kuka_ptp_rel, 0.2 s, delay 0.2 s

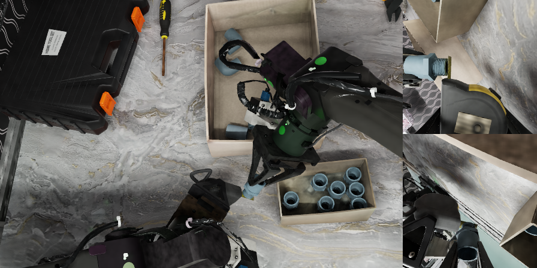R joints 41 112 89 -67 -44 23, 201 21 132, -46 51 -72, 13 -77 -63, 23. L joints -72 57 28 -26 -37 66, 168 107 113, 71 -24 -66, -49 50 -71, 68. Camera -1 -5 868, 35 16 -92, 6 -99 -15

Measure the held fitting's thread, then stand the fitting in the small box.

R: GRIP(11.8)
L: PTP_REL {A1 8.26, A2 -4.81, A3 -1.65, A4 -2.44, A5 12.19, A6 -11.24}
L: GRIP(47.6)
